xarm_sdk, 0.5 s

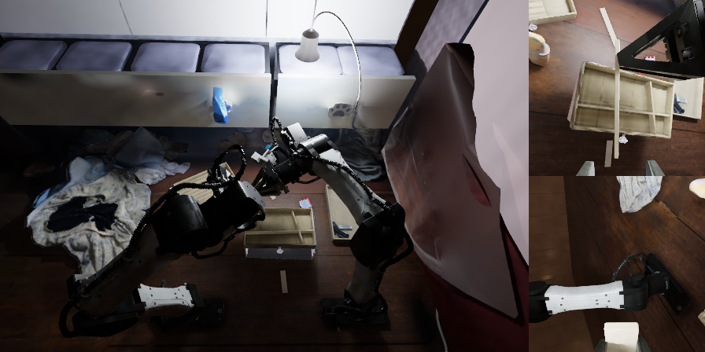R 261 63 287, -32 85 -42, 15 -39 -91, 17. L 164 87 352, 57 -24 -79, 13 -92 38, 32. Camera -132 49 943, 56 -2 -83, -1 -100 2
right.set_servo_cartesian([260.9, 62.6, 286.8, -114.7, 0.0, 20.7])
right.set_gripper_position(156)
left.set_servo_cartesian([164.1, 86.6, 351.6, 154.4, -29.3, 21.5])
left.set_gripper_position(287)

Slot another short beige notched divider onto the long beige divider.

right.set_servo_cartesian([264.1, 62.6, 290.3, -114.6, -0.3, 20.4])
right.set_gripper_position(112)
left.set_servo_cartesian([164.9, 84.5, 351.8, 153.7, -29.2, 21.7])
left.set_gripper_position(295)
